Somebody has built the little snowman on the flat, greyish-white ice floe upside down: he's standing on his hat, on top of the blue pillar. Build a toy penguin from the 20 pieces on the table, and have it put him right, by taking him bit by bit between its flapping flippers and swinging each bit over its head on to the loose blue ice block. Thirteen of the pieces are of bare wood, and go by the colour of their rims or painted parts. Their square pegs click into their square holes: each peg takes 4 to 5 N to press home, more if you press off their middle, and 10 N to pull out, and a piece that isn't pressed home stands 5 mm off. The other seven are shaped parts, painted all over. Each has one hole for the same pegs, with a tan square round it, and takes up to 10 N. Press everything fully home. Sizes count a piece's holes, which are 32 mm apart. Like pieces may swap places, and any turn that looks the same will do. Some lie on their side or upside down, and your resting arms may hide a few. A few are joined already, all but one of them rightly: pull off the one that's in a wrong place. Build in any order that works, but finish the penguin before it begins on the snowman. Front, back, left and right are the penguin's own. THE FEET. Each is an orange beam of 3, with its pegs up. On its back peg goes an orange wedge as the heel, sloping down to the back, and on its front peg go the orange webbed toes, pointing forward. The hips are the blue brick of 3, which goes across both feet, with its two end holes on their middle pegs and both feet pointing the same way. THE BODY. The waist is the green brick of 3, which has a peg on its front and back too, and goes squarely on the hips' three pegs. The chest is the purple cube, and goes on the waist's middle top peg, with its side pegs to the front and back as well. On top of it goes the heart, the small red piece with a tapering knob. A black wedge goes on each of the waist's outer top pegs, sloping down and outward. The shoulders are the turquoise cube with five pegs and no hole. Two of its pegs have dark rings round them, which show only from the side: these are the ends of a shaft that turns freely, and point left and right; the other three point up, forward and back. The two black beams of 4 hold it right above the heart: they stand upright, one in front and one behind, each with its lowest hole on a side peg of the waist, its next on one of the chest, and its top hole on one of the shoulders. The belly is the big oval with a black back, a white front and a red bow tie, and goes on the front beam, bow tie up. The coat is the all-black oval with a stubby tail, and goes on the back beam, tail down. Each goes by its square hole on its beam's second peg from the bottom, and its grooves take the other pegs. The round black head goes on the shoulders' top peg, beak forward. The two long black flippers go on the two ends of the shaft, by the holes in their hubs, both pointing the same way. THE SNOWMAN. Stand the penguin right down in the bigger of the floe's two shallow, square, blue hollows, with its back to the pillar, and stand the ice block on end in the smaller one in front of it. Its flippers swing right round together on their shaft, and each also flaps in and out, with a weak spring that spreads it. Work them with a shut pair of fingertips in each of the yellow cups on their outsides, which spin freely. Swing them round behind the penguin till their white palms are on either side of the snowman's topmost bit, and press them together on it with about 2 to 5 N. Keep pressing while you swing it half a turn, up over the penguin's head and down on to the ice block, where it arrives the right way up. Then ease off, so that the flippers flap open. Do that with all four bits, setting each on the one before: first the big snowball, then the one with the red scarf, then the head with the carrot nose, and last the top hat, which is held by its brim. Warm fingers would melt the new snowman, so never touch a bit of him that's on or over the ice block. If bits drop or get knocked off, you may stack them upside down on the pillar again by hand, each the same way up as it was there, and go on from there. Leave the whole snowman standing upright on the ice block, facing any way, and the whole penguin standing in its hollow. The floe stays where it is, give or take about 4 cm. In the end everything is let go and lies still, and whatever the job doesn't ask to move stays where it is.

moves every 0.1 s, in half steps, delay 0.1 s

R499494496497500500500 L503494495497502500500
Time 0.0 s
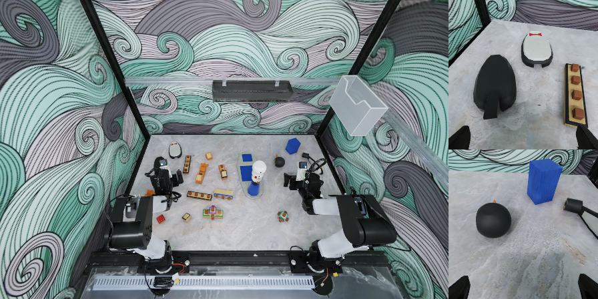C548 R592699385503543590600496498098 L428699383478547585597499526098

R499486490493500501500 L505488490494502500500
R497468479484500500500 L510470478486506499500
R496448471480500501500 L516452470479508497500
R494430460469500501500 L526430456469512495500
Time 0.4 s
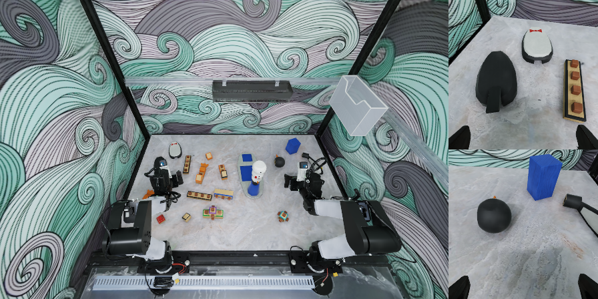C548 R592697383503546589600496499098 L428697381478550584597499525098

R493432446456500501500 L532428446459516496500
R492442427443500502500 L539438426447518493500
R494456413433500502500 L540454412437520494500
R494464402428502502500 L541462401431520494500
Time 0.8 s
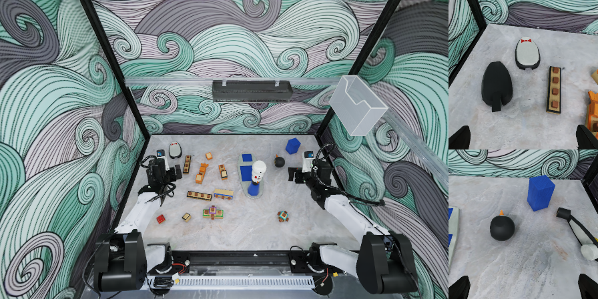C548 R591678379502555583600496500098 L432679377485558580598499520098

R492464396426502503500 L542460395431520494500
R491460392429502503500 L540456394432520495500
R494456392429502503500 L539452392435520495500
R495470399433502502500 L534464399438518496500
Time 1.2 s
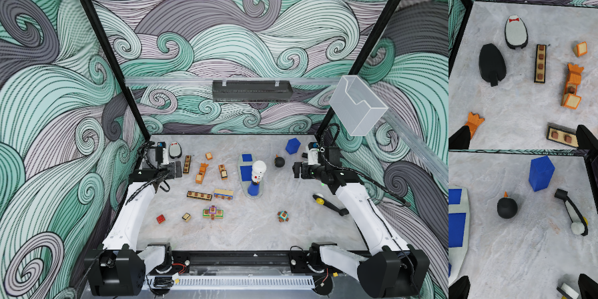C548 R590665370502575567600497501098 L437665367493576564599500511098

R494476407439500503500 L529474406444516496500
R494490420452500502500 L523488419452512497500
R495494433462500501500 L516494433463510497500
R494502450473500502500 L511500451475508498500
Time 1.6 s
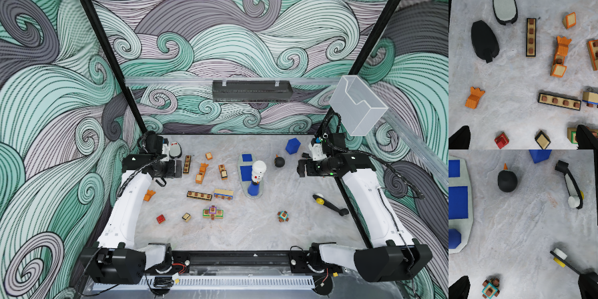C548 R590658361502588548600497501098 L441658358498588547600500504098

R492502467481500503500 L507502465483506499500
R493502477490502504500 L506500479489504499500
R493500485493502504500 L504498486492504499500
R494498490 L505496490494504500500
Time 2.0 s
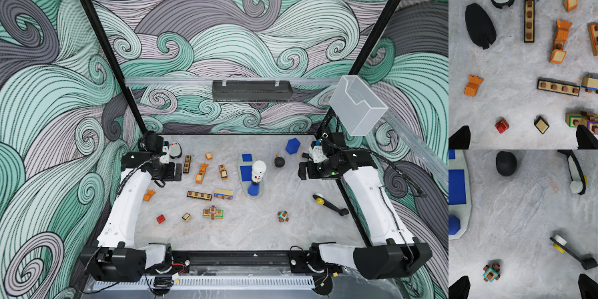C548 R590658357503591541600496501098 L441658355499591541600500503098

R492496491 L505494490
R493496492 L505494493
R493496492 L505494493
R493496492 L505494493
R495496494 L505494493
R495496494 L505494493
R495496494 L505494493
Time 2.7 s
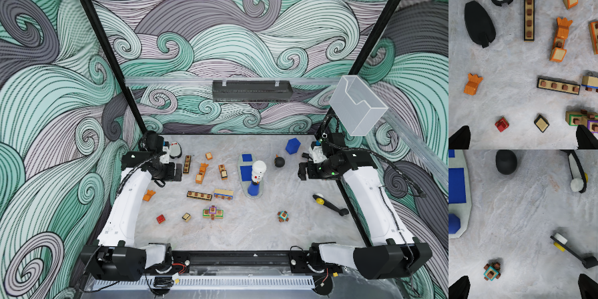C548 R590658357503591540600497501098 L441658354499592539600500503098

R495496494 L503494495
R495496494 L502498496
R493496495
R495498497
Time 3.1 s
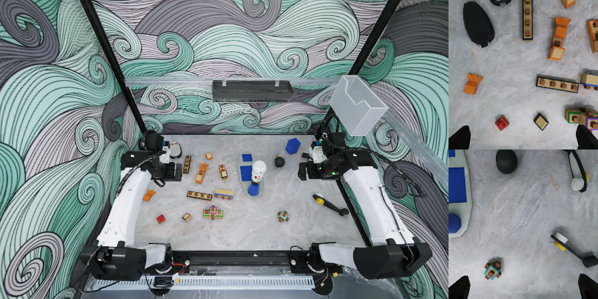C548 R590658357502592540600497501098 L442658354499592539600500502098

R496498498
hold
hold
hold
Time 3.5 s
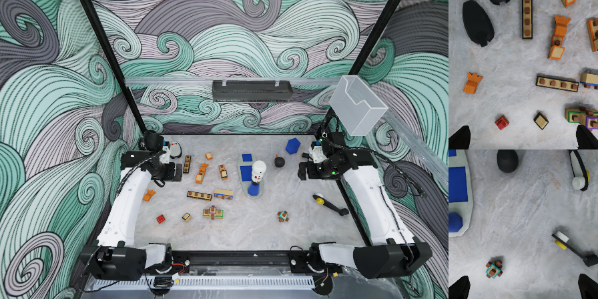C548 R589658356502592539600498501098 L442658354500592539600500501098

hold
L510504505
L516510510497498497500
L535526522493496495493
L549538535491490492493
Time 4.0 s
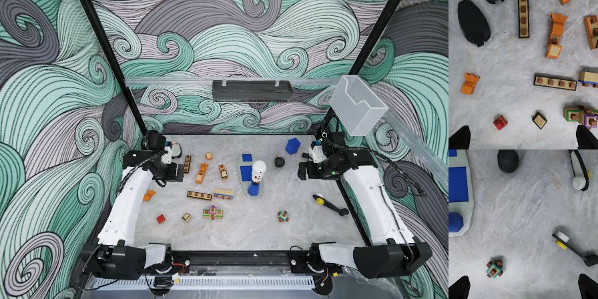C548 R589658356502592539600498501098 L444659354501593537600500499097

L540532531495490494500
L540532537495486494492
L545532540495484494492
L556542547492484494500
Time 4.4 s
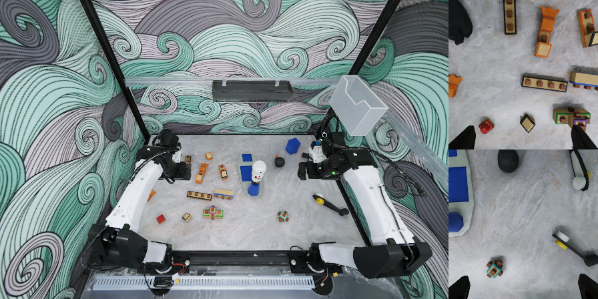C548 R589658356502592539600498501098 L452665358504595530600496500087

L542530540496486495500
L540526540499484496492
L542526543499484496492
L556534549495484497500
